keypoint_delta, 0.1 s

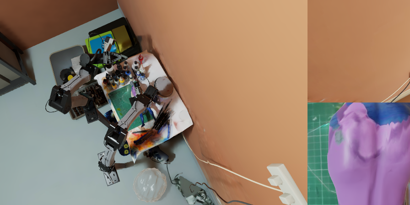R -93 1361 404, -28 87 40, 91 11 40, 92. L -167 1078 549, 97 -22 -7, -23 -89 -40, 92. Camera 1450, 0 96 27, 100 0 0

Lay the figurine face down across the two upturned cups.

R509443477499500506507492512 L500500500
